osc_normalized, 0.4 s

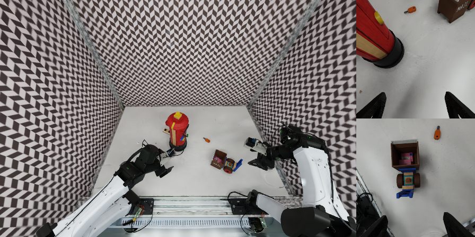R 194 -302 193, 22 39 -89, 88 -47 1, 75. L 195 127 138, 43 -55 -72, -86 -49 -13, 79. Camera -44 66 797, 63 1 -78, 0 -100 -1

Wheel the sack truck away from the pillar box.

[0.010, 0.000, 0.030, 0.000, -0.003, -0.007, -0.67, -0.018, 0.018, 0.013, -0.014, -0.006, 0.005, -0.75]
